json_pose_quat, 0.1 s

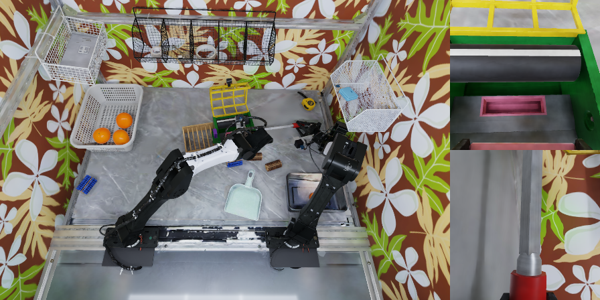R 488 -385 69, 72 66 -20, 23 5 97, 24. L 407 -107 106, 79 10 -60, 15 -99 2, 72. Camera -161 -26 981, 49 -2 -87, 0 -100 2
{"right": {"position": [0.488, -0.385, 0.069], "rotation": [0.221, 0.355, 0.689, 0.592], "gripper": 0.024}, "left": {"position": [0.407, -0.107, 0.106], "rotation": [0.023, -0.891, -0.072, -0.447], "gripper": 0.072}}

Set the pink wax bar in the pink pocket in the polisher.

{"right": {"rotation": [0.222, 0.355, 0.689, 0.592], "gripper": 0.018}, "left": {"position": [0.418, -0.097, 0.105], "rotation": [0.046, -0.886, -0.084, -0.454], "gripper": 0.066}}
